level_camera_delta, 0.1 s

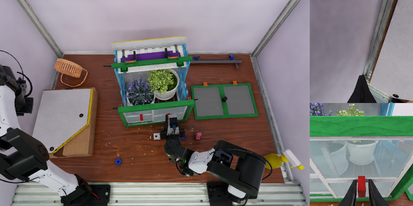R 59 771 291, -10 13 99, 99 -1 10, 22. L -560 705 283, -43 90 -7, 89 43 14, 0. Camera 875, -1 91 42, 100 1 0

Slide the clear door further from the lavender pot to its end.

R497498502502498502499 L500500500500500500500
